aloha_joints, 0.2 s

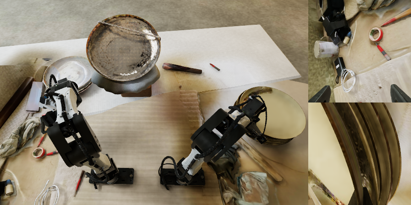R joints -50 95 53 -8 10 99, 246 -499 74, 27 -59 -76, -37 67 -64, 5. L joints 31 88 69 -72 -51 -27, 158 405 181, -39 67 -63, 68 -25 -69, 75. Camera -142 -46 858, 54 2 -84, 2 -100 -1
[0.533, 1.528, 1.206, -1.250, -0.893, -0.475, 0.80, -0.874, 1.666, 0.924, -0.147, 0.169, 1.723, 0.05]

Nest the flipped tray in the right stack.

[0.533, 1.528, 1.206, -1.250, -0.893, -0.475, 0.80, -0.877, 1.669, 0.946, -0.166, 0.160, 1.725, 0.18]
